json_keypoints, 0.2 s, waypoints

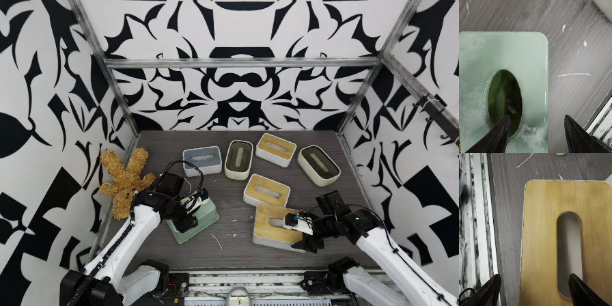R 129 -164 125, 9 57 -82, 99 -17 -1, 75. L 199 203 116, 19 -31 -93, -83 -55 2, 64. Camera -120 70 886, 63 -1 -78, -1 -100 1
{"right": {"points": [117.5, -232.2, 223.3, 81.9, -156.3, 125.2, 175.3, -172.3, 124.7]}, "left": {"points": [176.2, 241.2, 227.5, 163.8, 180.3, 116.6, 233.4, 226.5, 115.0]}}

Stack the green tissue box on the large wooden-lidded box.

{"right": {"points": [124.2, -216.2, 205.4, 93.0, -139.3, 106.7, 185.5, -157.6, 108.2]}, "left": {"points": [187.9, 232.0, 206.0, 179.7, 170.2, 95.3, 248.7, 216.5, 95.5]}}
